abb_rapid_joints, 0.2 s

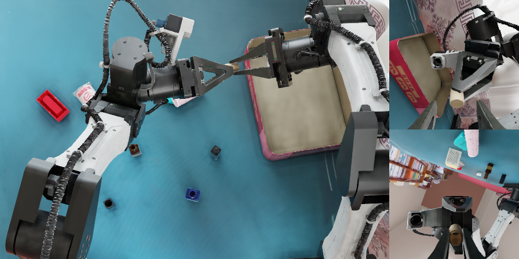R joints -1 120 92 -71 -71 62, 379 -77 174, -3 94 -33, -94 -14 -31, 16. L joints -19 106 54 31 59 -55, 370 -49 174, 18 -97 -19, -26 -23 94, 49. Camera 60 19 1058, 23 -1 -97, -6 -100 0
T_ROB_R: MoveAbsJ [-1.0,119.5,92.1,-70.8,-70.7,62.3], vmax, fine, tool0;
T_ROB_R: g_MoveTo 16.3;
T_ROB_L: MoveAbsJ [-19.0,105.7,53.9,30.8,59.0,-54.6], vmax, fine, tool0;
T_ROB_L: g_MoveTo 49.2;

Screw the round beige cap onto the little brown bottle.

T_ROB_R: g_MoveTo 0.8;
T_ROB_L: MoveAbsJ [-19.7,106.5,54.8,32.3,57.0,-55.4], vmax, fine, tool0;
T_ROB_L: g_MoveTo 48.8;
